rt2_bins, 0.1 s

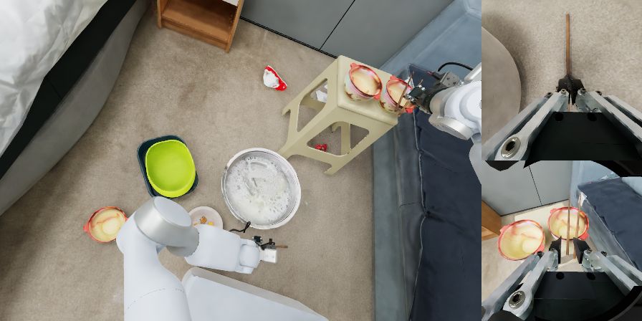R 813 -178 582, 72 -19 -67, -27 -96 -1, 25. L 342 -30 12, 28 -44 -85, -95 -26 -17, 6. Camera 194 302 1025, 43 -11 -90, 29 -92 26

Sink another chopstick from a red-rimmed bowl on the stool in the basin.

0 133 126 129 128 128 127 190 128 128 128 128 128 128 250
